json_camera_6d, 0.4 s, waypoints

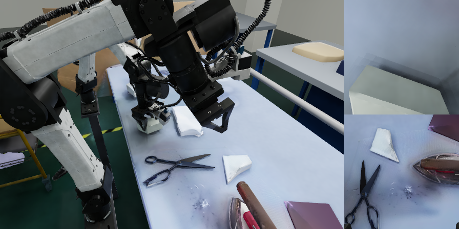R 81 -2 452, 45 62 64, 33 55 -77, 94. L -92 40 861, 9 85 53, -62 46 -63, 56. Camera 570, 0 -81 -59
{"right": {"position": [0.081, -0.002, 0.452], "rotation": [0.828, -0.560, -0.042, 0.332, 0.549, -0.767], "gripper": 0.094}, "left": {"position": [-0.092, 0.040, 0.861], "rotation": [0.778, 0.270, -0.568, -0.622, 0.460, -0.633], "gripper": 0.056}}

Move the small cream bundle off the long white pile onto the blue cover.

{"right": {"position": [0.081, -0.002, 0.452], "rotation": [0.828, -0.560, -0.042, 0.332, 0.549, -0.767], "gripper": 0.094}, "left": {"position": [-0.091, 0.040, 0.862], "rotation": [0.776, 0.269, -0.570, -0.624, 0.454, -0.636], "gripper": 0.086}}
